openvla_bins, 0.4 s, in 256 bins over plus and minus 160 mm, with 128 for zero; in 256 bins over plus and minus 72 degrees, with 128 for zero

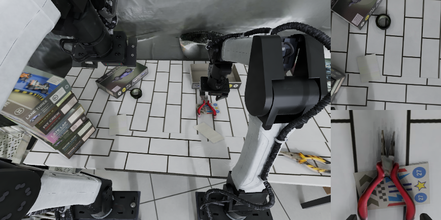R 180 -50 684, 1 50 86, 100 6 -5, 55. L -132 -118 432, 2 16 99, 100 1 -2, 94. Camera 580, -2 -62 -79

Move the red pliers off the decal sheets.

128 130 129 128 128 128 150 128 128 128 128 128 128 255
